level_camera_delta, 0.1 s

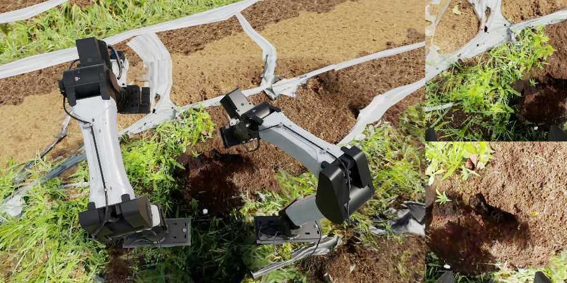R 81 746 437, -11 93 34, 95 0 32, 67. L -221 563 432, 0 87 49, 100 -1 2, 95. Camera 1237, 1 87 49, 100 -1 0

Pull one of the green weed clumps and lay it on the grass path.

R468525504501497500499
